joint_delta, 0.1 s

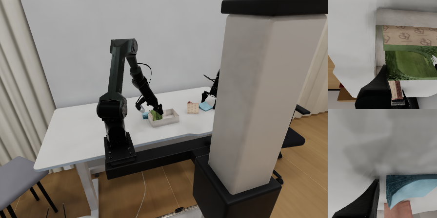R joints -18 156 -106 27 63 36, 407 -342 16, -17 47 -87, -94 -33 0, 99. L joints -28 129 -67 -56 24 -72, 335 43 82, 7 -46 -88, 99 12 1, 73. Camera -637 305 638, 84 -26 -48, -30 -95 -2

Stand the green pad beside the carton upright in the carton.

R500500500500500500501 L504508508499494509460
